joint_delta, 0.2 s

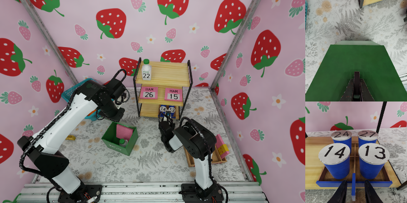R joints 33 117 36 61 39 13, 418 -160 47, 96 -13 -26, -14 -99 0, 27. L joints -34 102 113 -92 -3 -13, 289 118 239, 16 -5 -99, -36 -93 -1, 9. Camera -52 -59 791, 63 0 -77, -1 -100 0

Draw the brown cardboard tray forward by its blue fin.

R500501502503499500496 L500500500500500500494
